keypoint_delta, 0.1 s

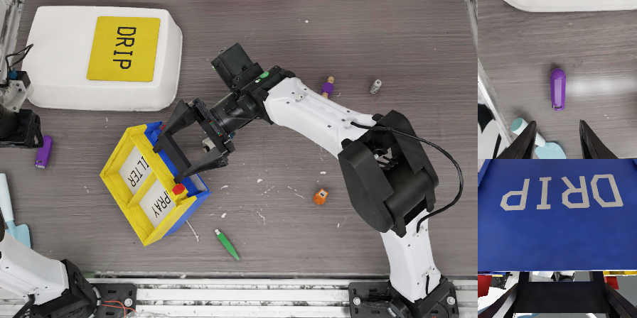R -118 685 253, -81 14 -57, 58 2 -82, 80. L -436 766 307, 0 100 0, 100 0 -6, 48. Camera 851, -2 94 33, 100 2 0

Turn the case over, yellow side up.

R516528496506505493497498505 L500500500496500500505500500
